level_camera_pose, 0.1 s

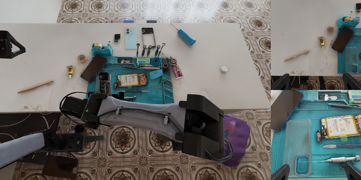R -108 515 169, 1 76 64, 100 0 -1, 92. L -387 303 239, -2 88 48, 100 1 2, 92. Camera 607, 1 94 34, 100 -1 0
R473629292501576564600500499092 L403576310498588548600501502092

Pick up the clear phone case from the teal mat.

R466632291502572569600499498092
